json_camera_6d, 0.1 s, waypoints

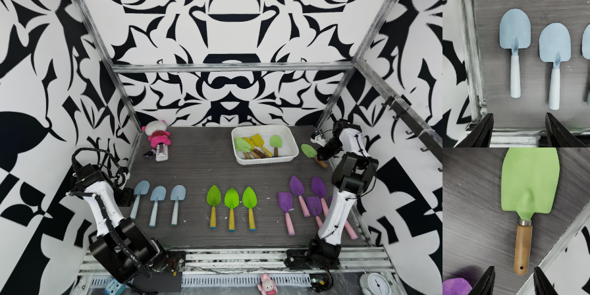R 537 50 1009, 1 51 86, 87 -43 24, 44. L -394 215 780, -4 42 91, 100 4 2, 60. Camera 895, 0 -62 -78
{"right": {"position": [0.537, 0.050, 1.009], "rotation": [-0.495, -0.744, 0.448, 0.869, -0.433, 0.241], "gripper": 0.044}, "left": {"position": [-0.394, 0.215, 0.780], "rotation": [0.030, -0.909, 0.417, 0.999, 0.042, 0.021], "gripper": 0.060}}

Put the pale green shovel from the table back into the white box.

{"right": {"position": [0.548, 0.043, 1.012], "rotation": [-0.487, -0.750, 0.448, 0.872, -0.450, 0.194], "gripper": 0.044}, "left": {"position": [-0.395, 0.214, 0.780], "rotation": [0.023, -0.907, 0.421, 0.999, 0.037, 0.025], "gripper": 0.060}}
